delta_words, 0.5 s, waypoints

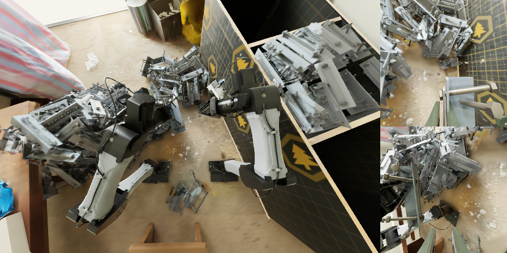R 55 436 179, -78 63 6, 63 76 15, 21. L -96 445 196, 32 69 65, 79 -58 22, 10. Camera 774, 0 97 25, 100 -1 0

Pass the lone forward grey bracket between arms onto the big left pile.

R down 3 away 6 tipaway 0 open 1 L left 140 up 95 near 22 tipaway 9 ccw 11 tipleft 15 close 10
